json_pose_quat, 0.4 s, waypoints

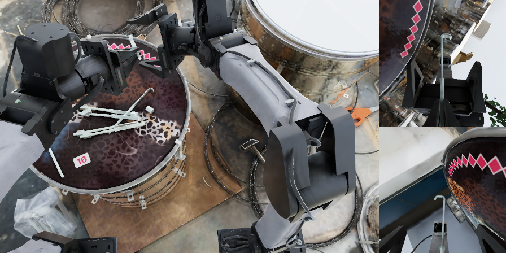R 433 36 556, 29 90 -33, -52 -14 -84, 92. L 386 43 586, 68 -61 -39, 57 11 82, 6. Camera 35 -46 1038, 37 -3 -93, -6 -100 1
{"right": {"position": [0.433, 0.036, 0.556], "rotation": [0.577, -0.754, 0.310, 0.048], "gripper": 0.092}, "left": {"position": [0.386, 0.043, 0.586], "rotation": [0.541, 0.661, 0.510, 0.099], "gripper": 0.006}}

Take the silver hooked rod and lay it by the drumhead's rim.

{"right": {"position": [0.435, 0.044, 0.571], "rotation": [0.588, -0.752, 0.293, 0.051]}, "left": {"position": [0.383, 0.041, 0.608], "rotation": [0.572, 0.655, 0.480, 0.113], "gripper": 0.000}}
